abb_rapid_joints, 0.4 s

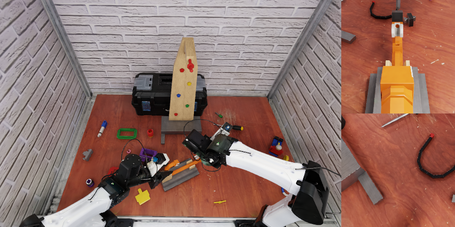R joints 54 90 74 -59 46 86, 291 -121 184, 67 -28 -69, -55 -81 -20, 11. L joints -36 52 17 11 24 11, 199 71 135, 42 -82 -39, -89 -45 1, 36. Camera -116 65 887, 63 -1 -78, 1 -100 1
T_ROB_R: MoveAbsJ [53.6,89.6,73.6,-59.2,45.7,85.6], vmax, fine, tool0;
T_ROB_R: g_MoveTo 11.5;
T_ROB_L: MoveAbsJ [-36.2,52.4,16.5,10.7,24.1,11.1], vmax, fine, tool0;
T_ROB_L: g_MoveTo 36.0;

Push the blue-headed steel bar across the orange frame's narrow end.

T_ROB_R: g_MoveTo 6.8;
T_ROB_L: MoveAbsJ [-36.0,52.4,16.8,10.8,24.3,11.2], vmax, fine, tool0;
